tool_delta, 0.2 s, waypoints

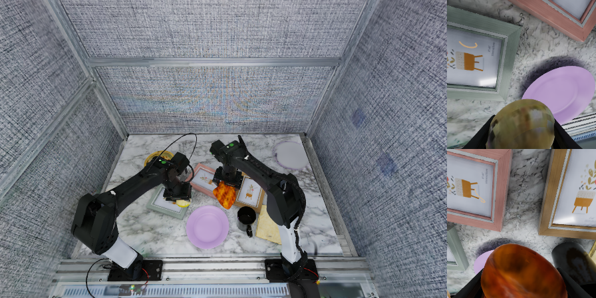R 14 767 435, -6 100 -2, 96 5 -29, 75. L -175 780 376, 19 98 -2, 98 -19 -8, 53. Camera 896, 0 76 65, 100 0 0

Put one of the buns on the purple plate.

R557517494508500579465 L405572536497496540467
